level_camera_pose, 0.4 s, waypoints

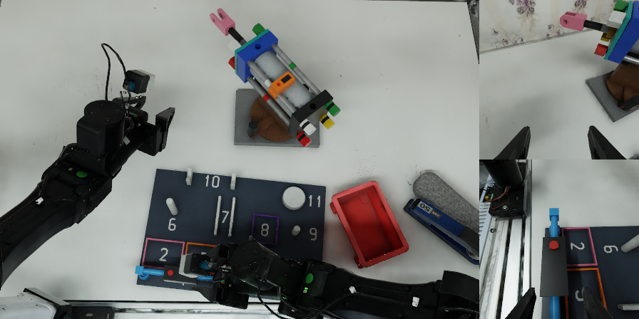R -61 917 115, -79 60 12, 14 -1 99, 44. L -148 841 410, 39 48 79, 91 -6 -41, 55. Camera 990, 1 94 34, 100 -1 0
R485729279421560512514499599044 L463710352539548579591494459055

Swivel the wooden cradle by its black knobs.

R510710299432562540549498587045 L500729346572539557562500422044
